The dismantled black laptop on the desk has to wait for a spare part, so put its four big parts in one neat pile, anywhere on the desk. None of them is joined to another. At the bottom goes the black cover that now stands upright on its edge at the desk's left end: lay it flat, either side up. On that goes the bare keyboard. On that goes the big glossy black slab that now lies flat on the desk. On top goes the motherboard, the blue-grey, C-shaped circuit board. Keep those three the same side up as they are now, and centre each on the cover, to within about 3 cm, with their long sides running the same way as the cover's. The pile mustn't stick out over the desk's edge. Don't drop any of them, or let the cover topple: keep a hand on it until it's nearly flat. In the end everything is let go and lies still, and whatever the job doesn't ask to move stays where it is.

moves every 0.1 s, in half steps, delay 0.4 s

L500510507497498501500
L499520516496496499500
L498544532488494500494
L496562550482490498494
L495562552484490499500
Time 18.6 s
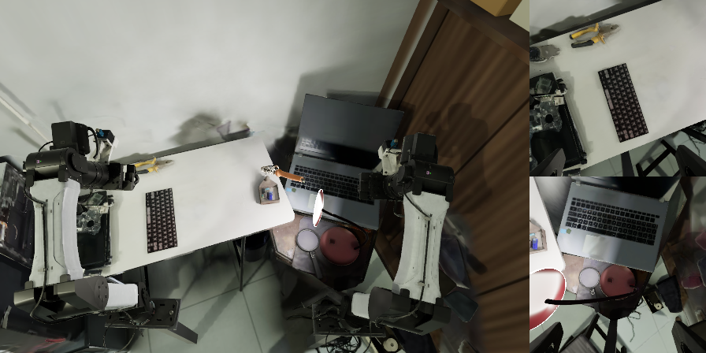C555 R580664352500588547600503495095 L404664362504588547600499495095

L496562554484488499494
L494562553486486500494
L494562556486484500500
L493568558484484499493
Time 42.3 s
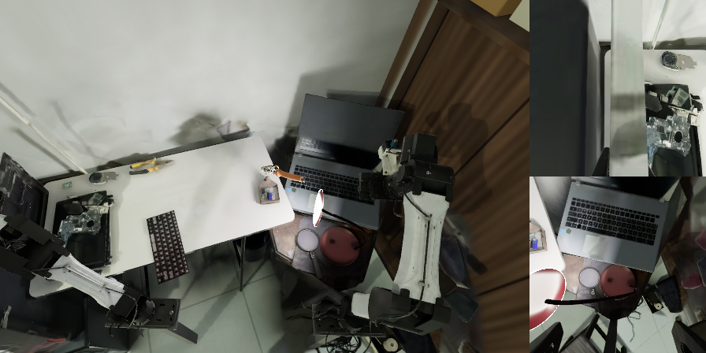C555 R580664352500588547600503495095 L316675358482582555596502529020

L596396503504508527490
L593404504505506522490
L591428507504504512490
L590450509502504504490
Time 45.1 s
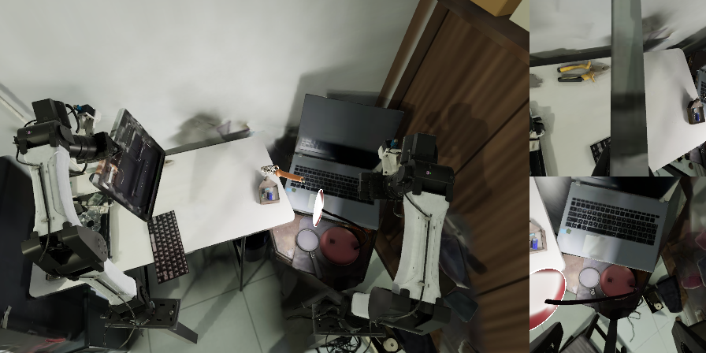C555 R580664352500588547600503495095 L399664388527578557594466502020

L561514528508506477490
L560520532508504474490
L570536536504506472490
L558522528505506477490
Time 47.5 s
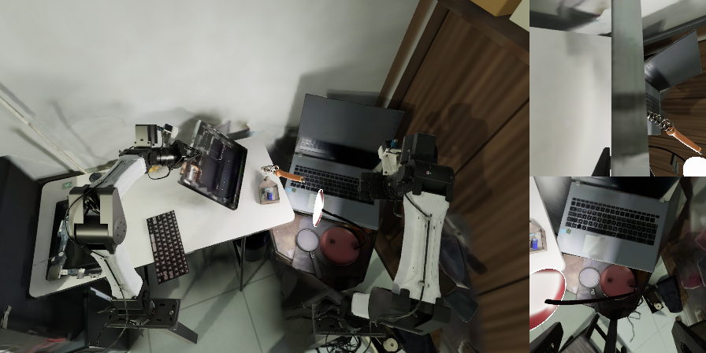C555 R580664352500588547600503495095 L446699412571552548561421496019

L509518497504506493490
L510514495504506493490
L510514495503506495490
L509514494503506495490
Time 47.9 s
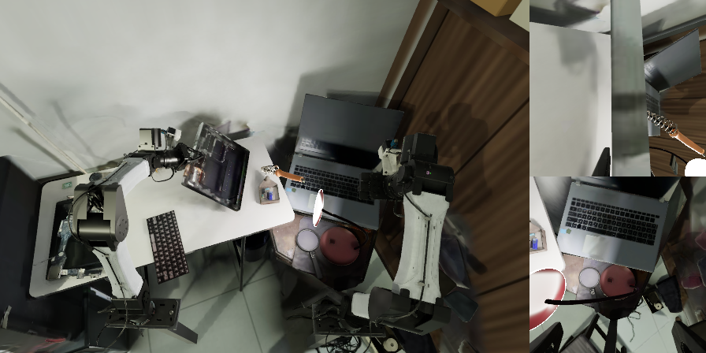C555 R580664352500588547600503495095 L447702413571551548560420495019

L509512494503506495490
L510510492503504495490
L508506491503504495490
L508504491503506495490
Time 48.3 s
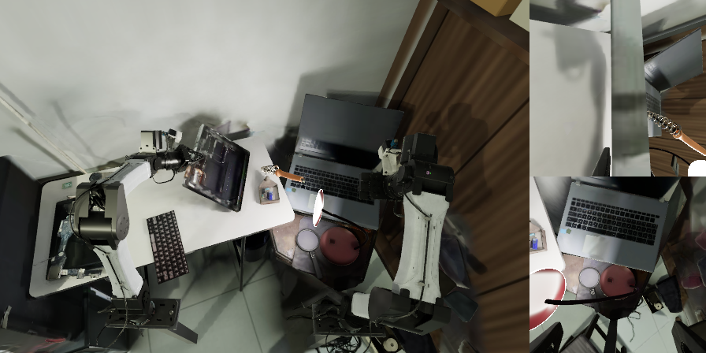C555 R580664352500588547600503495095 L447704413572550548560420495019

L509500494503506495490
L509500494503506495490
L509500494503504495490
L509500494503504495490
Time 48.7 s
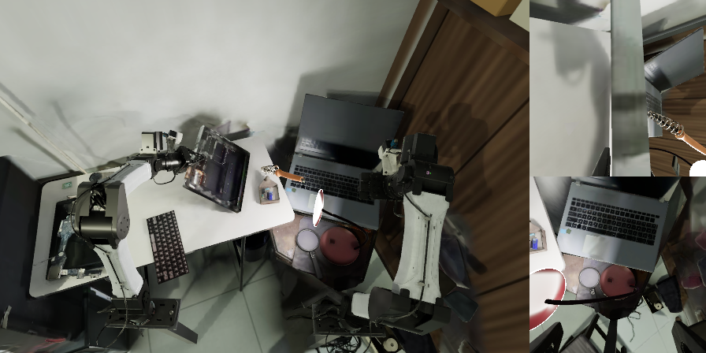C555 R580664352500588547600503495095 L447705413572550548559420495019

L509498494503506495490
L508500491503506495490
L508500491503506495490
L508500491503506495490
L508500491503504495490
L508500491503504495490
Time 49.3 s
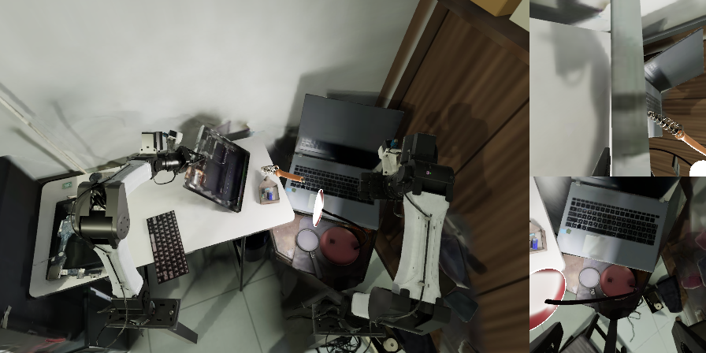C555 R580664352500588547600503495095 L447705413572550548559420495019

L508500491503504495490
L507498493503506495490
L507498493503506495490
L509498494503506495490
L509498494503504495490
L509498494503504495490
L507498493503504495490
L507498493503506495490
L507500493502506497490
L507500493502506497490
L507500493502504497490
L507498493502504497490
L508502491503506495490
L511506490503506495490
L512514489504508493514
L514524485504508493509
L509542487503508495517
L503562488502508497508
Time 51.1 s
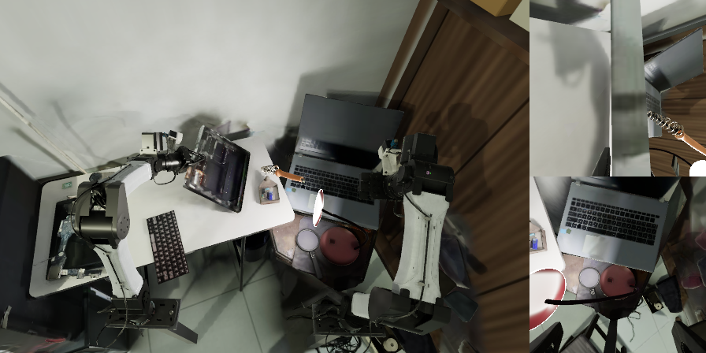C555 R580664352500588547600503495095 L448705413572549548559419495020

L492580490500506500511
L485590490501504503506
L479590491504504505509
L474588495506504506506
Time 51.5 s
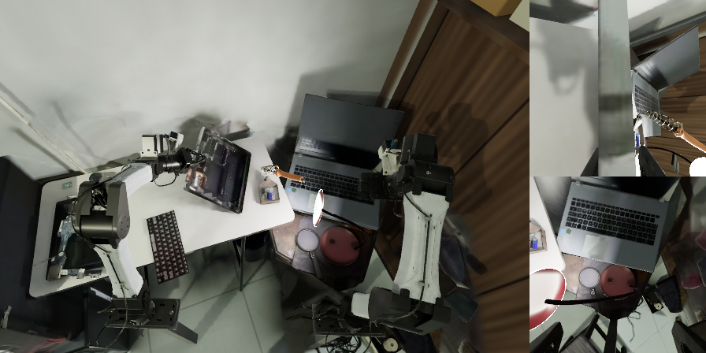C555 R580664352500588547600503495095 L449709413574547547557418492039

L472580496509504508511
L470576495508504510508
L468558486511504517516
L464546481511504524512
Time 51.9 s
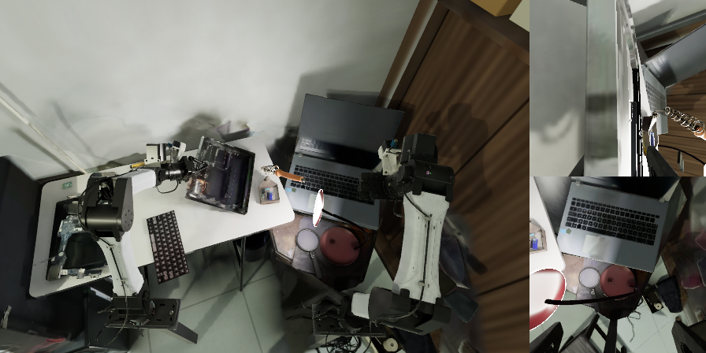C555 R580664352500588547600503495095 L446722412574549546558419493050

L460532474511502534521
L451530466508498543515
L441528462503494547519
L438526460498492547511
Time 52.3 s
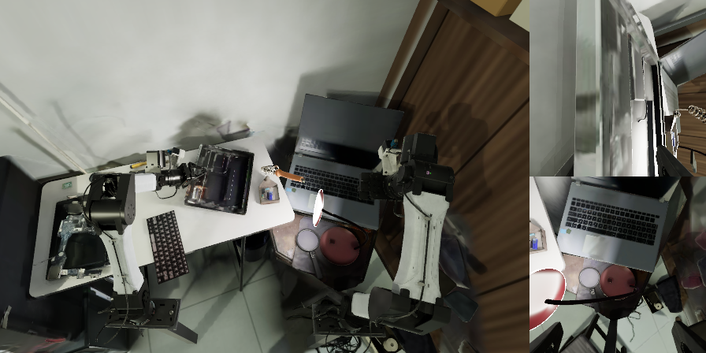C555 R581664352500588547600503495095 L444728412574549546560421487071

L440508463493492536507
L447492468492494526500
L458480473494496517500
L467472481497498512500
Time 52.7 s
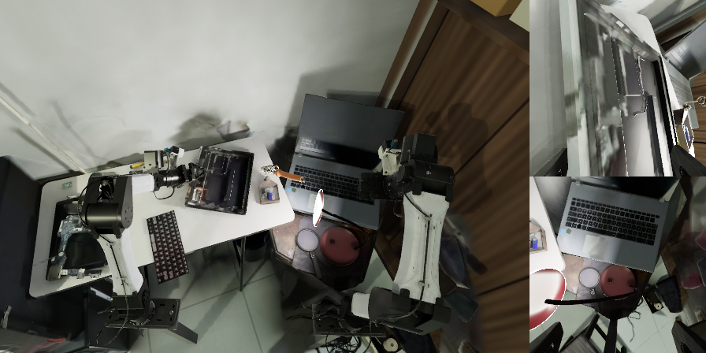C555 R581664352500588547600503495095 L439727410565558550573434482093

L477478487498498511500
L483488489497498508500
L485496486497498508500
L487498487497498508500
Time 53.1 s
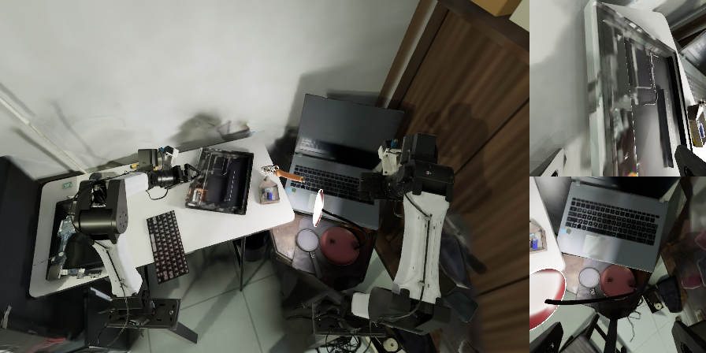C555 R581664352500588547600503495095 L435725408561562549576437485093

L486498488500498507500
L487496491500498507500
L487496491500498507500
L487496491500498507500
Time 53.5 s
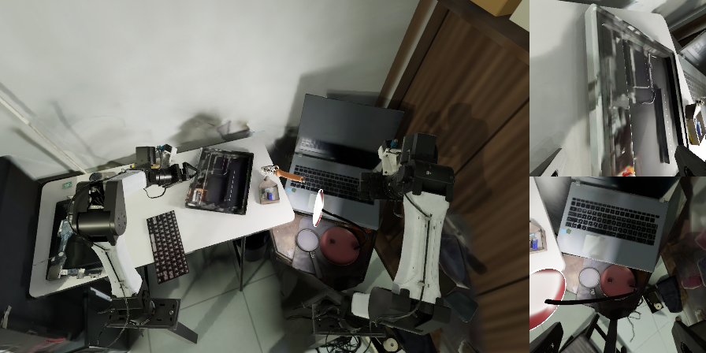C555 R581664352500588547600503495095 L434724408560563548577438485093

L487496491500498507500
L487494491500498507500
L486494493502498508500
L487494494501498506500
L489498495
L490500493
L490500493
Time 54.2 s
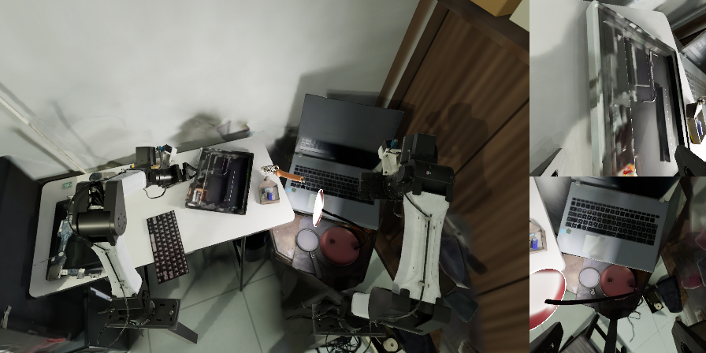C555 R581664352500588547600503495095 L434723407560564548578438486093

L490500493
L490498493
L490498493
L493500493
L494500494
L494502494
L494502494
L495502492
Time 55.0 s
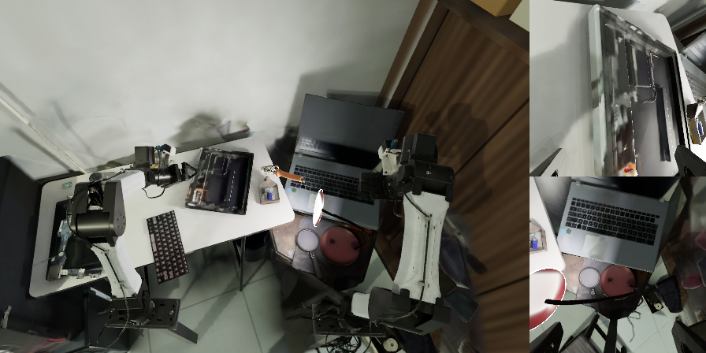C555 R581664352500588547600503495095 L433723408559564549578439486093

L494500494
L494502494
R487500491502500504500 L494490491499500504496
R474502481503500509500 L492478490
R452504464505500518500 L490454489501500503483
R430500454510500525500 L487434491501500503485
R419498452512500529500 L487426491501500503492
R416500453513502532494 L481434485499502504488
R417502455513504532494 L476448477496504507489
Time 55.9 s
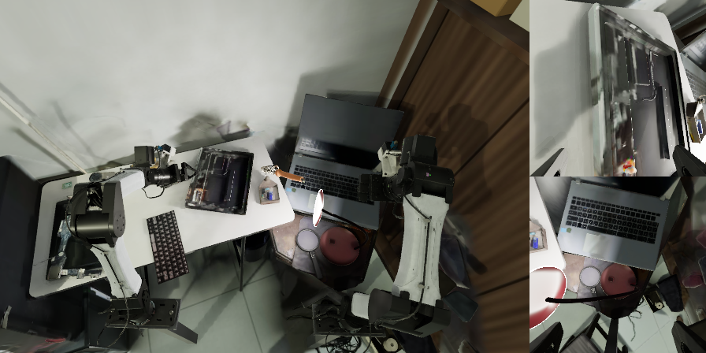C555 R579665349498588547600505494095 L433721407559565548578439486083

R417504455511504534500 L471456471493506507494
R440500471509504527500 L479472474491504506500
R441502473509506527500 L467478466492510512500
R434506473507506529500 L457484460492514516500
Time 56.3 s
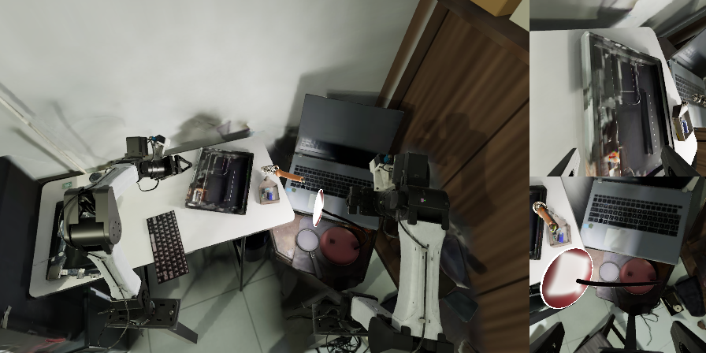C555 R567666340487585552598517496089 L430709407558564551579441484065

R424512470506504530500 L444484458492516519500
R429512473506508530495 L431488452494518524500
R435512479507512529495 L426498445491522528500
R441514485507514526500 L427506443488524530500
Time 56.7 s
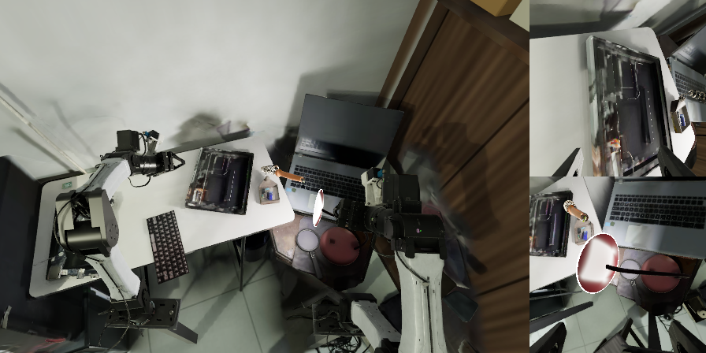C555 R554667332474579555595532499089 L424703405555568548582446482065

R441520492505516525500 L423510442488524530500
R442520498505518525500 L424516441485526531500
R442518501505520525500 L426528442483526530500
R442520505507520526495 L426532442480526530500
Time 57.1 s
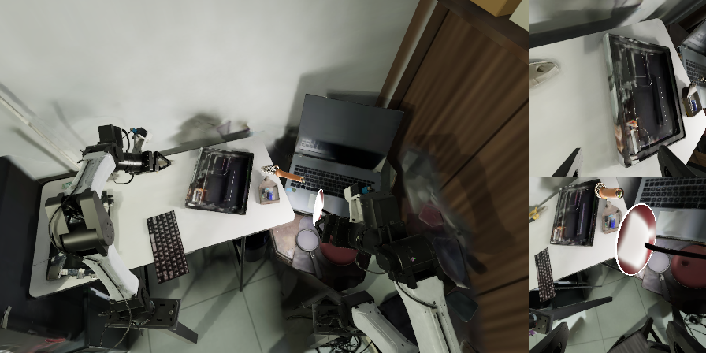C555 R543670325463575555590543503085 L413699401550574545586455477065

R437522509506520528495 L426532442479526529500
R434526509506520528500 L426528442480526527500
R430524509506518530500 L425526444480526527500
R425522508506518530500 L426526442481526526500
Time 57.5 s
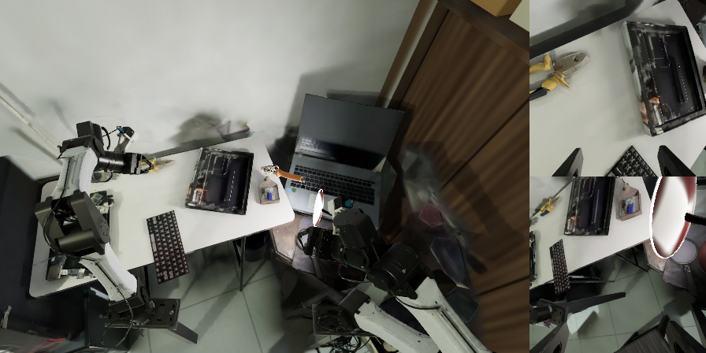C555 R532676321455572553586550504082 L400696396542581540590469468065

R422522509505516532500 L427526443481526526500
R444508513506516528500 L450526453481520518500
R441512514506514528495 L450524456481520518500
R434512509506512528495 L446524455482520520500
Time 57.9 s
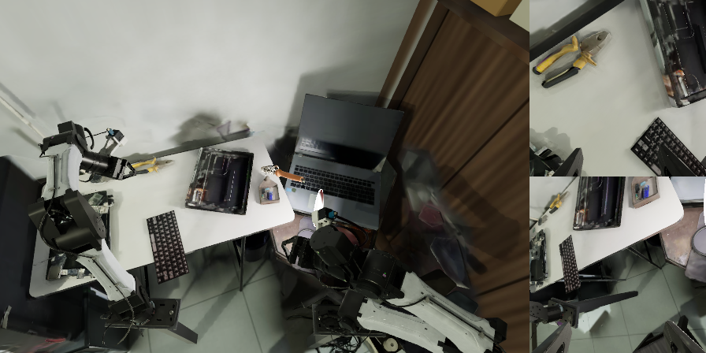C555 R521684318450569553581558502080 L387695390532588535590483460065

R421526501505508529500 L432522451483522522500
R437516504504508524500 L445524457483516515500
R439512506504510527500 L445524459482518517500
R432508506505510529500 L444526458482520517500
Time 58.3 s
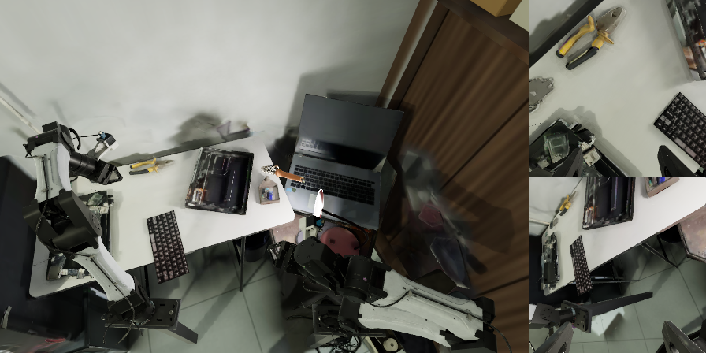C555 R510690317444563553574567500076 L376695385522593530588495452065

R420520498505506529500 L432526453481522521500
R440510504505506525500 L448526459483516515500
R438510503504506527500 L445530459483518515500
R434506502505506532500 L442534460484520518500
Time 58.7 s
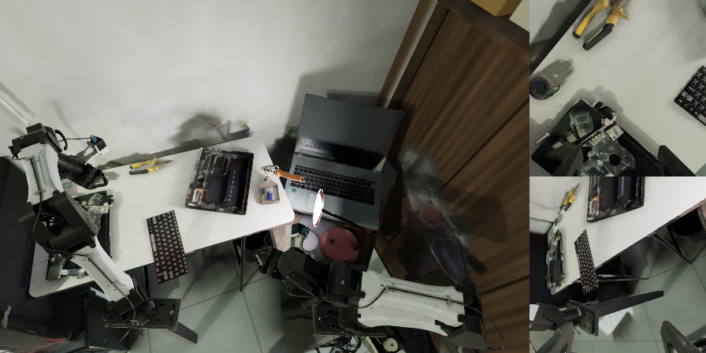C555 R500697316439559553569572499076 L365694381513595527584504446065

R423514497505506532500 L430536457484520521500
R420522498504506531494 L420544455483520522500
R417516499503506535494 L419552456484522525500
R419506500504506538500 L424558460482524524500
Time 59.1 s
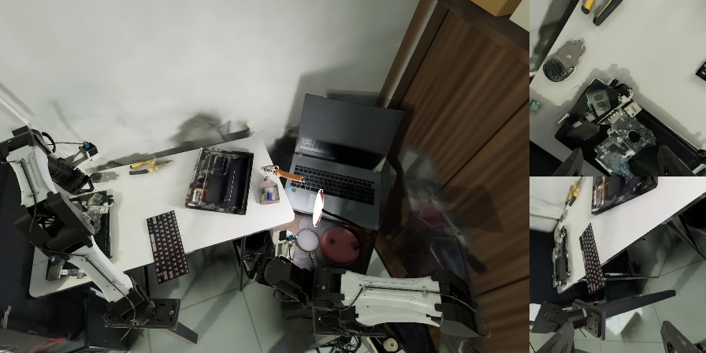C555 R492702315435556552565576499076 L357695377506597524579510440065

R420506498504504538500 L424566460482524524504
R418506497502504537500 L420564462485524526500
R418506497502504537500 L420566462485524526500
R417508496502504537500 L419564464488524526500
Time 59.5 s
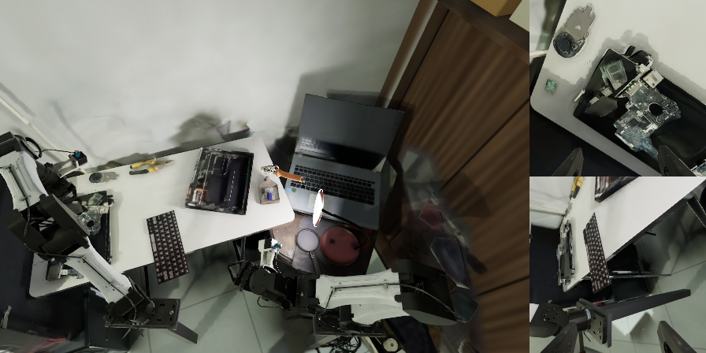C555 R480712313432552551559580498070 L345697371494598521572519433065

R411502494503504540500 L419556466490524527500
R405494495503504543500 L419558466490522527500
R427478498502504537500 L443546477490518520500
R431480500503504535494 L451548480487516513500
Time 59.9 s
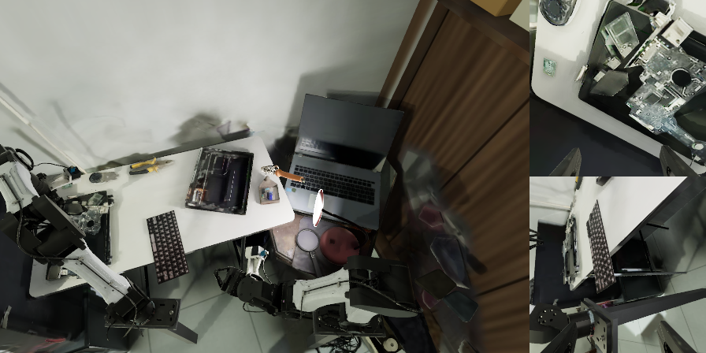C555 R468722311427546550552585498070 L331705365481597518561526425068

R432488501501504534494 L456554483487514506500
R429504499500504529500 L458568477483512501500
R447506497500504522500 L465564477485508497500
R457496503501504520500 L476558482484506492500
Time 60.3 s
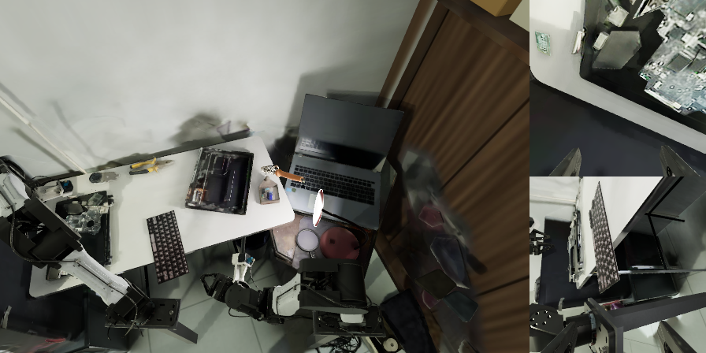C555 R459725311422538550542591498067 L322708362472594518552531420068

R463492509502504518500 L485548490485504490500
R466500511501504513500 L489548491485502486500
R475506512501504510500 L499554483483502482500
R478504512502504508500 L505554477482500481500
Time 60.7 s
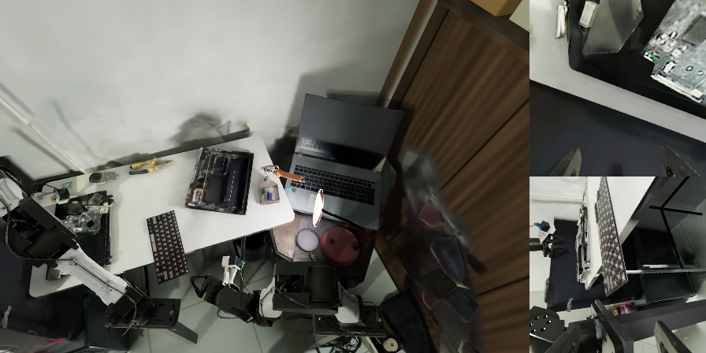C555 R449729310419532549535594497064 L316714359472595515548527417068

R483504511500502507500 L510548478483500482500
R485504512501502506500 L511546479483500482500
R486504515501502506500 L511544479483500482500
R484506513 L510546478483500482500
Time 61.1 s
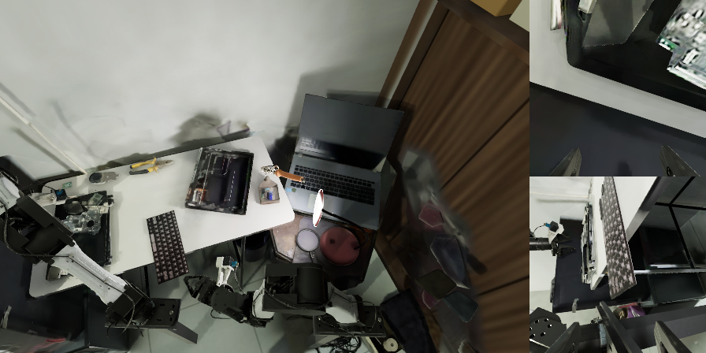C555 R445731311418528550531595497064 L312717360474596512547524415068

R486506510 L513546477485500483500
R490502508 L515542477487498484500
R494498506 L516536479488498485500
R494498506 L514532483489498488500
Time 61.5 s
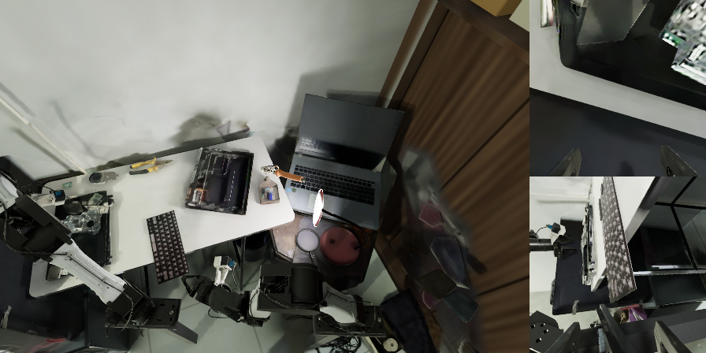C555 R443732312418528550530595497064 L311719361477597510547520414068

R497498505 L514532483490500489500
R497498505 L515534484489500488500
R497498505 L515536484489498488500
R497498505 L515536484489498488500
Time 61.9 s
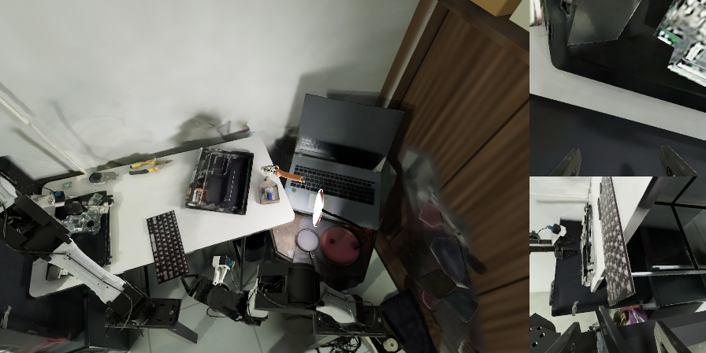C555 R442732312418528550530595497064 L311720360478597509548519414068

R497498505 L514536483490498489500
R497498505 L514534483490498489500
R497498505 L514534483490498489500
R497500505 L514534483490498489500
R499500504 L514534483490498489500
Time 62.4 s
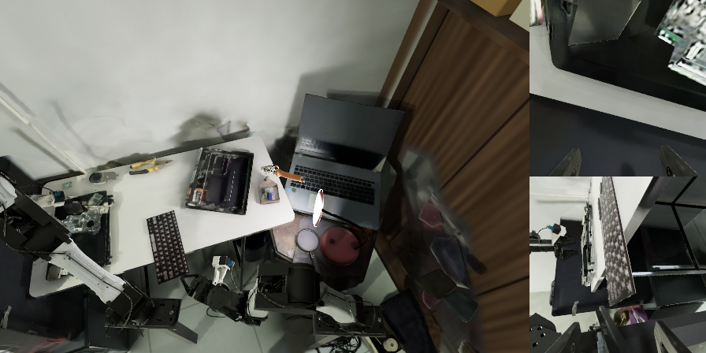C555 R442732312418527550530595497064 L311720360479597509547519414068

L514534483490498489500
L515532484490500489500
L513526487492500490500
L511516490494500494500
L507508493
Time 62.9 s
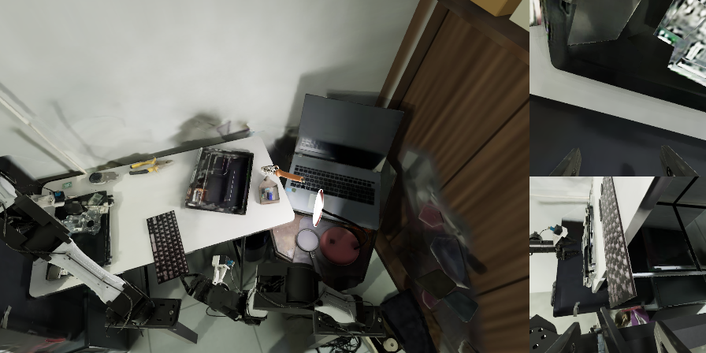C555 R442732313418526550529596497064 L311721360479598508548517414068

L506506494
L506506494
L506506494
L506504494
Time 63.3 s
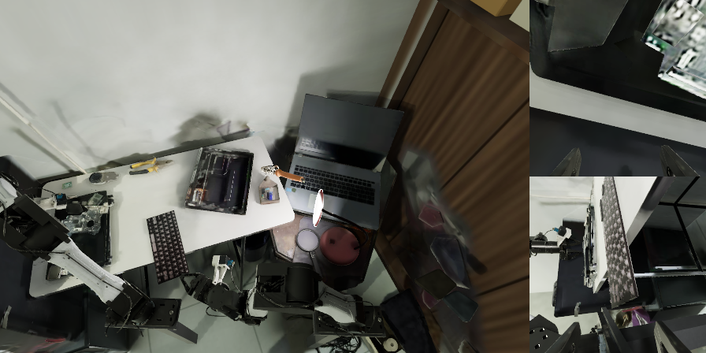C555 R442732313418526550528596497064 L312723358482598506548514414068

L506506494
L505506496
L505506496
L505504496
R495502504 L505504496
R490504505 L505504496
R474506514 L505504496
R462508521 L505504496
R452512526 L504504498
R452518526 L505504496
R452522526 L505504496
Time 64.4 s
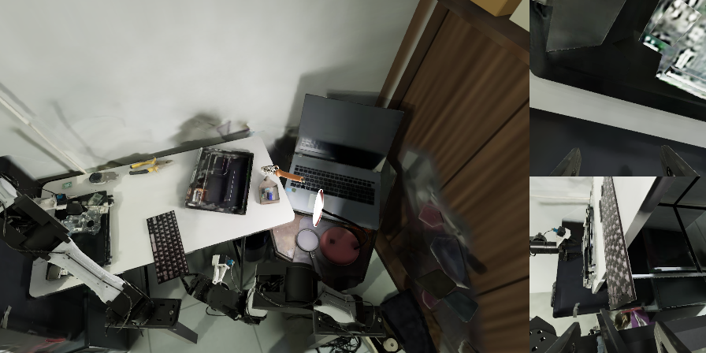C555 R440733315418525551528596498064 L312723358483598506548514414068

R453522524499498494500 L505504496
R460516521497498493493 L505504496
R466512516496500495493 L505504496
R480500506493500496483 L504504498
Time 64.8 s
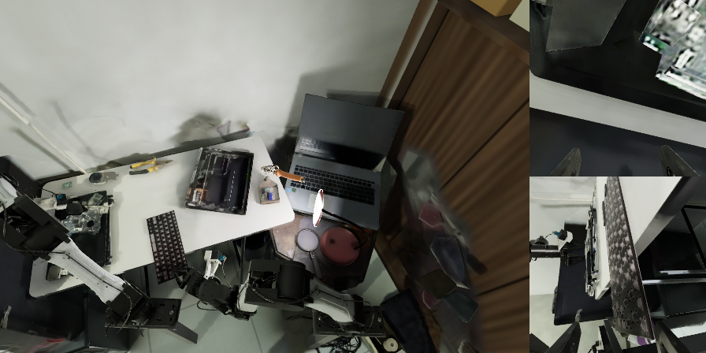C555 R432734319418523551526597498064 L312723358483598506548513414068

R488492500492500497487 L504504498
R497486498489500498480 L503504499
R496472499489502502486
R496456499488502507479
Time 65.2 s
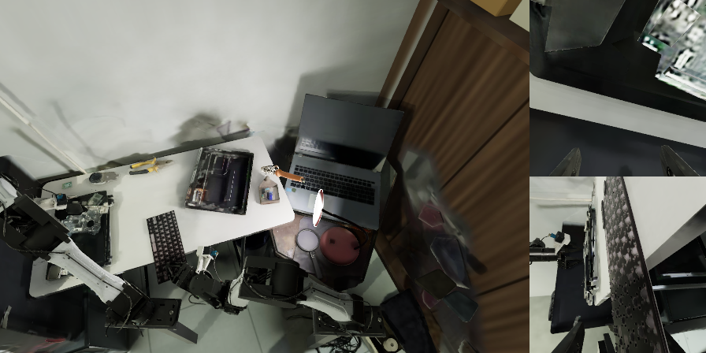C555 R427734323418524552526597497052 L313723358483598505549513414068

R493438500488504511486
R490428501488504514482
R492426502488504514489
R493436500490504512487
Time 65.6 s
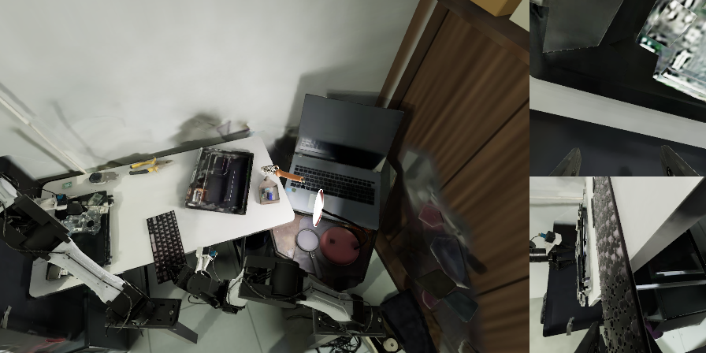C555 R427737322419529551530595493023 L313724358483598505549513414068

R497454501490502508491
R501482498490502501495
R506500499491502496500
R506500499492502497500
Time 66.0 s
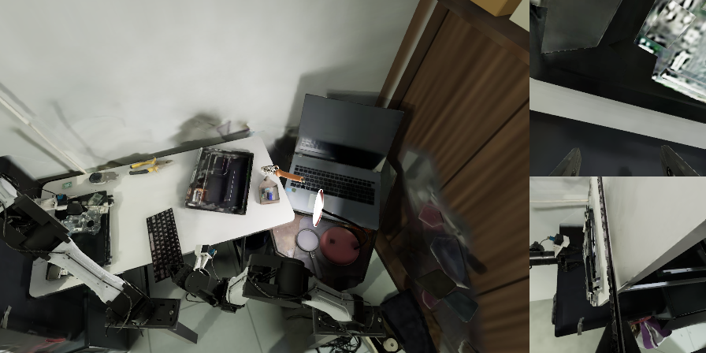C555 R426728323417524551523597492005 L313724358483598505549513414068

R506500499492502497496
R506500499492502497496
R506500499492502497496
R506500499492502497496
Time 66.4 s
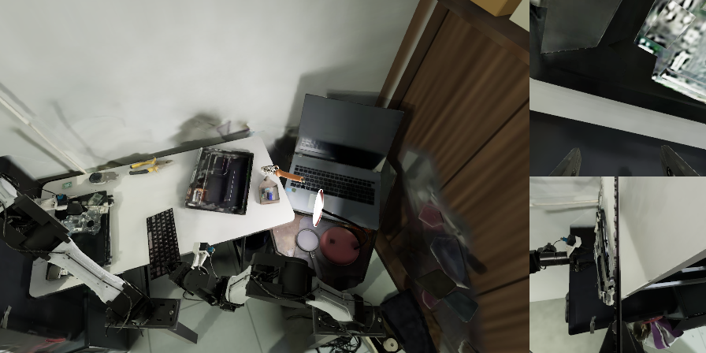C555 R425726323417523551522597491004 L313724358483598505549512414068

R506502499493502496496
R506504499494500494496
R506508499
R504510498
R504510498
R504510498
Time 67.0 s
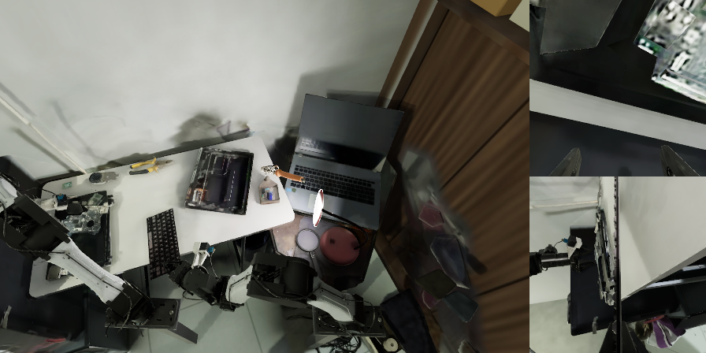C555 R425724323417524551521597488004 L313724358483598505549512413068

R503510499
R503510499
R504510498
R503510499
R504510498
R503510499
R503510499
R504510498
R503510499
R503510499
R504510498
R504510498
R504500501501500498496
R505490503502500501496
R507462507505500508496
R510434514508500513496
R518416531512504518496
R520400546515506524496
R525404564515510524496
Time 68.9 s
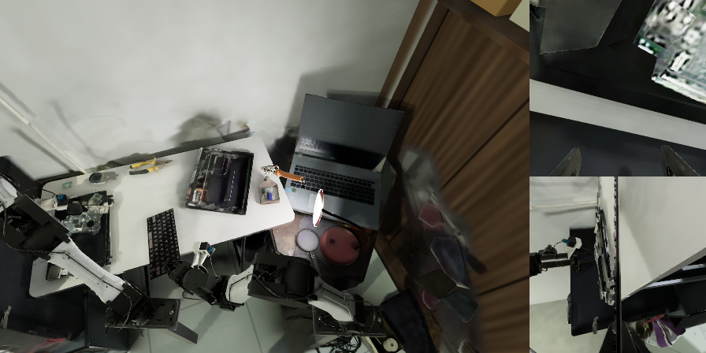C555 R426724323418525551522597487004 L313724358483598505549512413068

R531414573516512523496
R529424569516510520496
R530432567514510519496
R529432569515510517496
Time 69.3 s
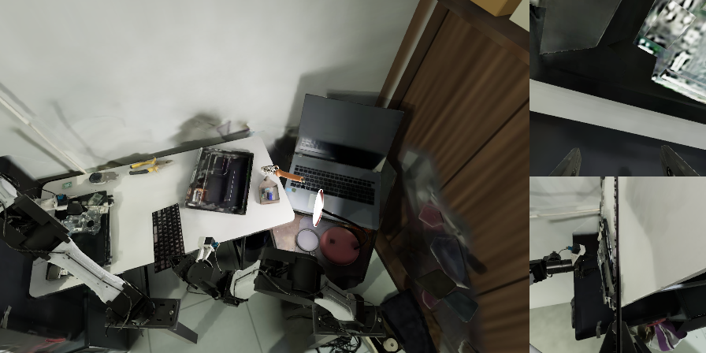C555 R431719331420523555519597487004 L313724358483598505549512413068

R529432569515510517496
R531430573515512517496
R533432574515512517496
R534434572515512517496
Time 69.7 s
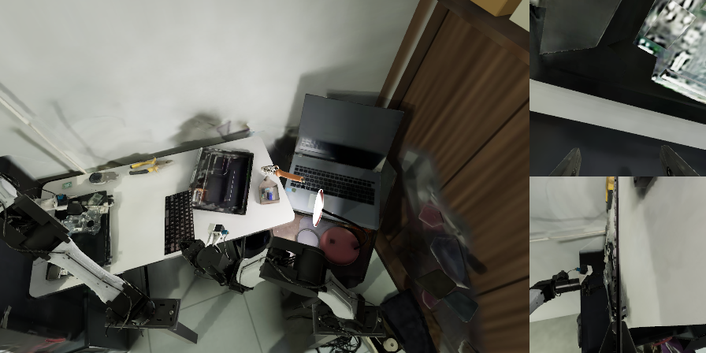C555 R438719343425523562518597486004 L313724358483598505549512413068

R533436574516512515496
R533436574516512515496
R531436573517512514496
R530434575519510515496
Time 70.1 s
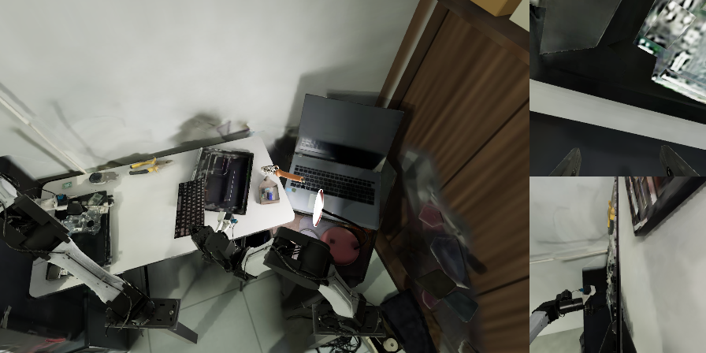C555 R444718354430523567516597484004 L313724358483598505549512413068

R530434579519510515496
R526432577519510515496
R522434576517510514496
R516440568516510513496
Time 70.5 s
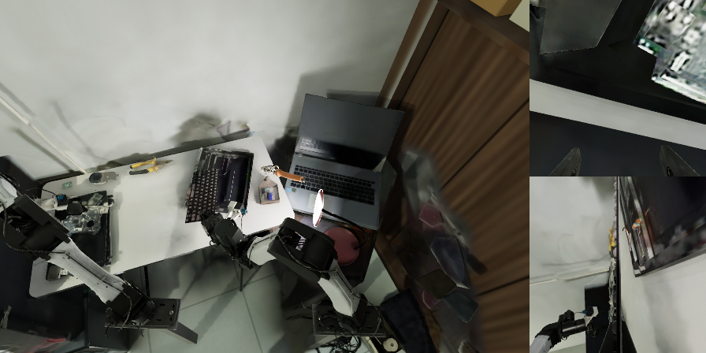C555 R453718368437523574515597482004 L313724358483598505549512413068

R511450557515508510496
R507462548511506509496
R504472541508504510496
R501478534505504510496
